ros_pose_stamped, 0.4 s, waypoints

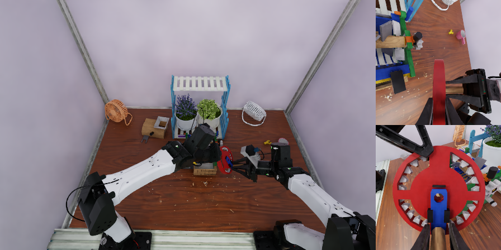R 252 -141 161, 28 89 -37, 93 -35 -13, 26. L 273 -62 228, 40 -63 -67, -21 -77 60, 15. Camera -115 58 882, 64 0 -77, 0 -100 0
right_pose: {position: {x: 0.2524, y: -0.1411, z: 0.1613}, orientation: {x: -0.701, y: -0.439, z: -0.428, w: 0.363}}
right_gripper: {position: 0.0257}
left_pose: {position: {x: 0.2733, y: -0.0619, z: 0.2281}, orientation: {x: 0.912, y: -0.030, z: 0.228, w: 0.339}}
left_gripper: {position: 0.0153}

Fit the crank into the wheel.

right_pose: {position: {x: 0.2515, y: -0.1422, z: 0.1557}, orientation: {x: -0.710, y: -0.433, z: -0.419, w: 0.363}}
right_gripper: {position: 0.0253}
left_pose: {position: {x: 0.2741, y: -0.0595, z: 0.2257}, orientation: {x: 0.914, y: -0.026, z: 0.229, w: 0.333}}
left_gripper: {position: 0.0000}
